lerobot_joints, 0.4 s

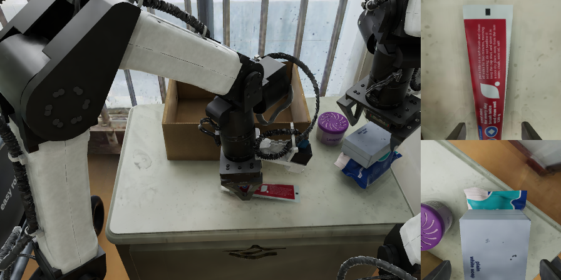R joints 0 85 62 -61 9 52, 270 -256 97, 10 -15 -98, -79 -61 1, 80. L joints -47 102 65 -47 7 47, 210 -25 30, -3 -15 -99, -100 7 2, 50. Camera -197 26 550, 71 2 -71, 1 -100 -2
{"right_j1.pos": -0.1, "right_j2.pos": 84.7, "right_j3.pos": 61.6, "right_j4.pos": -60.9, "right_j5.pos": 8.5, "right_j6.pos": 51.8, "right_grip.pos": 85, "left_j1.pos": -46.6, "left_j2.pos": 102.3, "left_j3.pos": 64.7, "left_j4.pos": -47.2, "left_j5.pos": 7.3, "left_j6.pos": 47.0, "left_grip.pos": 53}

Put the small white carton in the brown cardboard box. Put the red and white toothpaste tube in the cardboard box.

{"right_j1.pos": -0.4, "right_j2.pos": 85.4, "right_j3.pos": 57.8, "right_j4.pos": -55.6, "right_j5.pos": 8.7, "right_j6.pos": 51.5, "right_grip.pos": 86, "left_j1.pos": -46.7, "left_j2.pos": 102.9, "left_j3.pos": 62.4, "left_j4.pos": -43.1, "left_j5.pos": 6.9, "left_j6.pos": 46.4, "left_grip.pos": 54}
